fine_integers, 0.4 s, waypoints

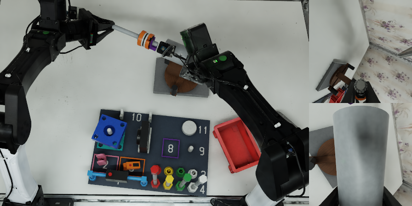R 413 -141 158, 54 3 -84, 79 -36 50, 57. L 526 111 156, 44 -78 -44, 48 -21 85, 13. Camera -23 -23 990, 34 0 -94, 1 -100 1
41319,-14103,15789,22686,15681,7006,5683,52555,11051,15617,18534,8311,1226,1335

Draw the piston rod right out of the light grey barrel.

41319,-14103,15790,22674,15706,7006,7992,52570,11075,15638,18529,8300,1234,0
